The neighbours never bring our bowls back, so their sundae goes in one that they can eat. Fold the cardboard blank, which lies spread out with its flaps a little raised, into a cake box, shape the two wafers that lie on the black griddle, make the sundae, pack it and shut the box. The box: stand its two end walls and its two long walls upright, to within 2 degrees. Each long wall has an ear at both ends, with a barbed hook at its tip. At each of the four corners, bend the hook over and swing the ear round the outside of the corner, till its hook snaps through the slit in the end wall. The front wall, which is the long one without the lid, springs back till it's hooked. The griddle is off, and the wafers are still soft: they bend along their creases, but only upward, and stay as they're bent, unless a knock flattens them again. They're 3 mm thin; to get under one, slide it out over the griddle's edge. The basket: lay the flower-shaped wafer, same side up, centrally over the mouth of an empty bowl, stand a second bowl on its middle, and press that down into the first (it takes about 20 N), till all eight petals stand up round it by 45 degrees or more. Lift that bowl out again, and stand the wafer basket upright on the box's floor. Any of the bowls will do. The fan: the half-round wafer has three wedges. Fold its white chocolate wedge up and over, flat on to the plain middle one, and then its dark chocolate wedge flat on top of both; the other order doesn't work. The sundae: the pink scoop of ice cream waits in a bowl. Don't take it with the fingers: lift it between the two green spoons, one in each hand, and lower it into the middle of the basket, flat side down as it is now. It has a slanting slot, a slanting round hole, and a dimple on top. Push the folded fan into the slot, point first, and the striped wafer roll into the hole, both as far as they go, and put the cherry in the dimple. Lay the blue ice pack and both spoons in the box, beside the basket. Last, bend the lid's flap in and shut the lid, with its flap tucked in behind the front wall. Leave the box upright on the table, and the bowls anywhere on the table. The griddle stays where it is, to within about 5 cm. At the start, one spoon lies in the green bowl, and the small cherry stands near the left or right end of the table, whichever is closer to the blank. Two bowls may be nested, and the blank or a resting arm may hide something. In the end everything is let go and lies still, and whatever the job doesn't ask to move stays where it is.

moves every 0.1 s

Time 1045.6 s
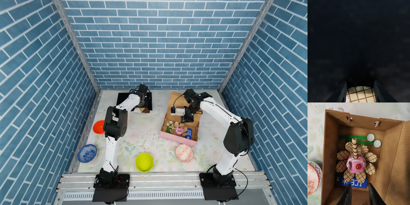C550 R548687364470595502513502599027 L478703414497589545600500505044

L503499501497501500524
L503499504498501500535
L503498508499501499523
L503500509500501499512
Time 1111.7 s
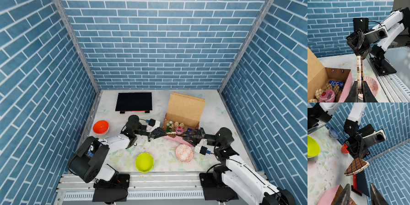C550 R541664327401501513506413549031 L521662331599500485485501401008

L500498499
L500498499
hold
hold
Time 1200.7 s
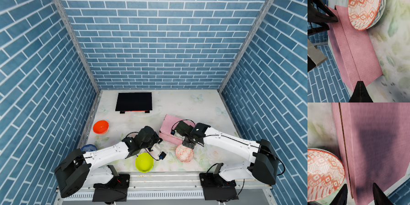C550 R556696336510593535534463587039 L515693335568561540452579461000

R505511496497500497500
R505511495496499496500
R505512493495499496500
R506514491494499496500
R507516490492499495500
R507516490492499495500
R506516490493499495500
R506516491493499496500
R506516491493499496500
R506516491493499496500
R506516491493499496500
R507516492493499496500
R507515493493499496493
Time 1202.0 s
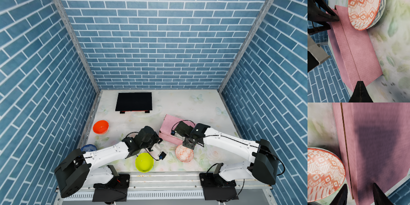C550 R556697336511593535533463587038 L515693335568561540452579461000

R507515494493499496493
R508515494493500496492
R507515494492500496495
R507514494492500496493
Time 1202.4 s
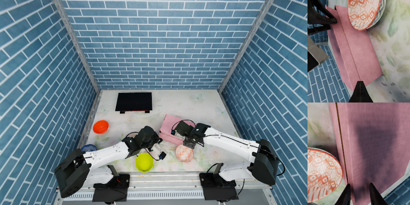C550 R557697337511593536533462587029 L515693335568561540452579461000

R507514494492500496495
R507515493492500496500
R506513492492500497500
R506513492493500497500
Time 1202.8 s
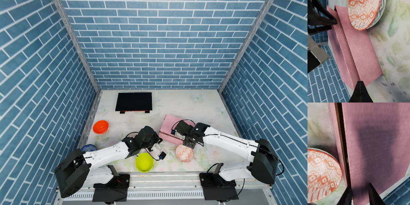C550 R557697337511593535533463587026 L515693335568561540452579461000

R506513492493500497500
R506512492493500497500
R506513492493500497500
R506512492493500497500
R506512492493500496500
R506512492493500496500
R506512492493500496500
R506512492493500497500
R506512492493500497500
R506511493494500497500
R506510493494500497500
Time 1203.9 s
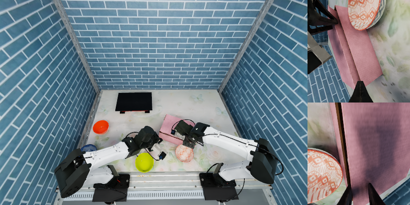C550 R557698337512593534533464587026 L515693335568561540452579461000

R506510493494500497500
R506510493494500497500
R506510493495500497500
R506510493495500497500
R506509493495500497500
R506508493495500497500
R506508493495500497500
R506508493496500497500
R506508493496500497500
R506507493496499497500
R505508491496499497507
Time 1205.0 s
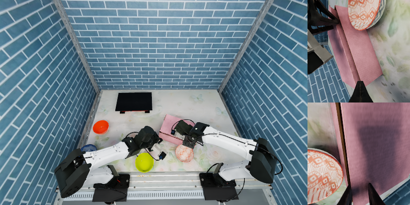C550 R557699337512594533533465588027 L515693335568561540452579461000

R505508490496499497507
R504508489496500497512
R503507488496500497508
R503506488497500497512
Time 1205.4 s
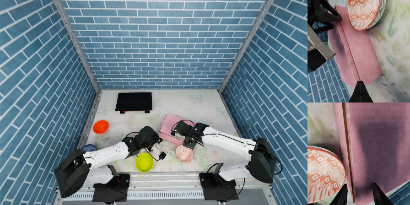C550 R557700336512594531533467588040 L515693335568561540452579461000

R501505488498500498508
R501504490
R502504492
R502506491497500498500
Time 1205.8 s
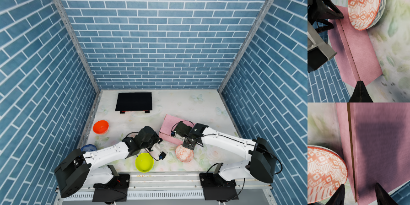C550 R557700335513594531533466588047 L515693335568561540452579461000

R503509490497500498500
R503511490497500498500
R503514489497500498500
R504514489496500498500
R504515489496500497500
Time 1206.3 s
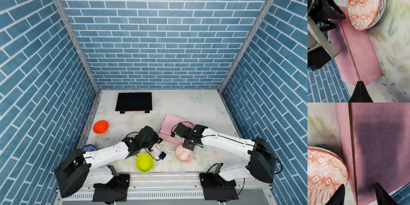C550 R557702335513594532533465588047 L515693335568561540452579461000

R504515488495500497500
R505516487495500497500
R505517487494500497500
R505519486494500497500
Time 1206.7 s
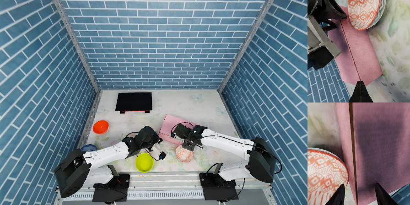C550 R557702335513593533533465588047 L515693335568561540452579461000

R505519486493500498500
R505519486493500498500
R505519486493500498500
R504519485492499498500
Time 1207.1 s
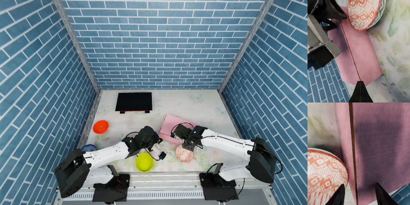C550 R557702335513593534532463587047 L515693335568561540452579461000

R504519485492499497500
R504519485492499497500
R505518485492499497500
R505519486492500497500
R505519486492500497500
R505519486492500497500
R505519485492500497500
R505519485492500497500
R505519486492500497500
R505519486492500497500
R504514489494500498500
R503509493496500499500
R501505496498500499500
R500501499500499500500
R500489499 L496495498501500500515
R500478498 L491490495501500500515
R500468498 L488486493501500500527
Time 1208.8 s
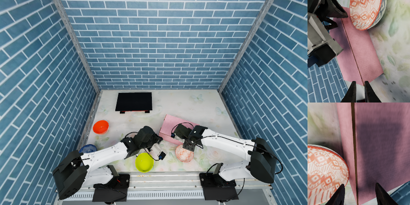C550 R558701334514593533532465588047 L514690335569560541453580462018

R499459500 L485486491500500501516
R504455498501500502506 L485490491498500502523
R510457495501500502506 L486493492498500503515
R513462493 L488495494498500503508
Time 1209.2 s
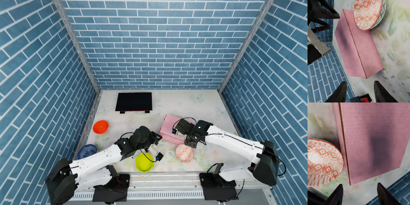C550 R558689334513593533533464587053 L511685332570559541453580463044

R513468492500499500507 L489497495498500503516
R511473494500499500506 L491498496498500502516
R509477495 L492499497498499502509
R507480496 L494498498
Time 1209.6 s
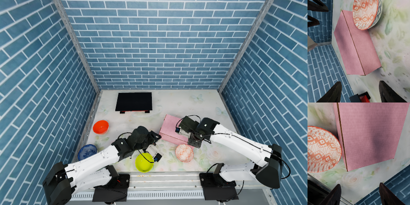C550 R562683333515594532532465588059 L509684330569560540452579463060

R505481497502499502500 L495498499
R503482498502499502500 L495498500
R503482499503499503500 L495498500
R502482500503499503500 L495497500
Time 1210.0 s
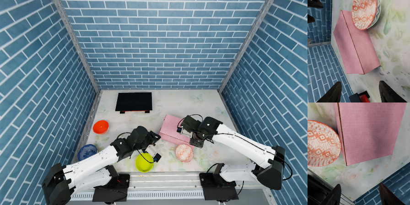C550 R564681332515594531532465588059 L508683330568561540452579462060

R502483500503499503500 L496497500
R500485500503499503500 L497497500
R499488501502499503500 L497499501
R499489501502499503500 L498500501
